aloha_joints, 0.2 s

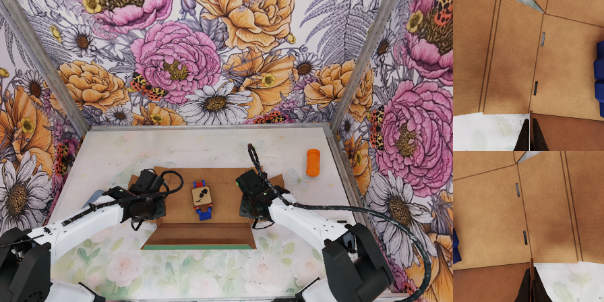R joints 31 84 53 -37 10 41, 288 -164 86, 39 4 -92, -18 -98 -12, 3. L joints -30 85 53 -37 -8 -38, 293 165 83, 38 -5 -92, 14 -98 11, 2. Camera -119 -69 897, 63 -1 -77, -2 -100 0
[-0.520, 1.480, 0.928, -0.649, -0.145, -0.658, 0.03, 0.541, 1.469, 0.919, -0.654, 0.169, 0.716, 0.03]

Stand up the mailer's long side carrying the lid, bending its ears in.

[-0.482, 1.589, 1.067, -0.885, -0.043, -0.662, 0.00, 0.491, 1.577, 1.054, -0.878, 0.050, 0.688, 0.00]
